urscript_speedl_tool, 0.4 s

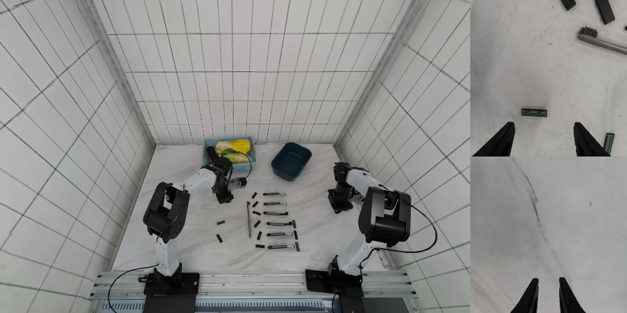R 456 841 400, 14 98 -13, 5 -14 -99, 22. L -46 832 468, 22 96 15, 31 7 -95, 57. Camera 892, -1 76 65, 100 1 0

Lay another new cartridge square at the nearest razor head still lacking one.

speedl(in_tool([0.000, 0.000, 0.000, 0.00, 0.00, 0.00]), a=5) # right
rq_move(195) # right
speedl(in_tool([-0.036, -0.021, 0.004, 0.02, 0.01, -0.03]), a=5) # left
rq_move(97) # left
